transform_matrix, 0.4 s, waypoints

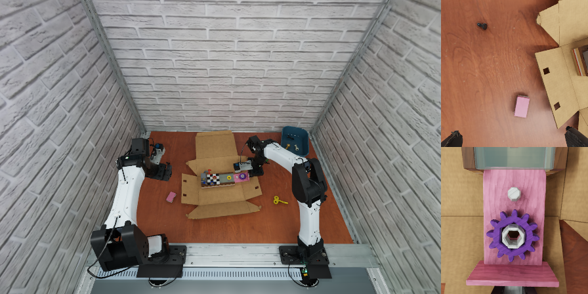R 371 -108 59, -2 16 -99, 99 10 0, 15. L 294 327 202, 41 -7 -91, -17 -99 0, 85. Camera -124 64 901, 63 -1 -78, 0 -100 1
right matrix: -0.102 0.995 -0.016 0.371 0.981 0.103 0.163 -0.108 0.163 0.001 -0.987 0.059; gripper: 0.015
left matrix: 0.896 -0.172 0.409 0.294 -0.158 -0.985 -0.069 0.327 0.415 -0.003 -0.910 0.202; gripper: 0.085

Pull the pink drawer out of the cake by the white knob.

right matrix: -0.110 0.994 -0.019 0.371 0.983 0.112 0.146 -0.115 0.147 -0.003 -0.989 0.080; gripper: 0.000
left matrix: 0.896 -0.171 0.411 0.294 -0.157 -0.985 -0.068 0.327 0.416 -0.003 -0.909 0.202
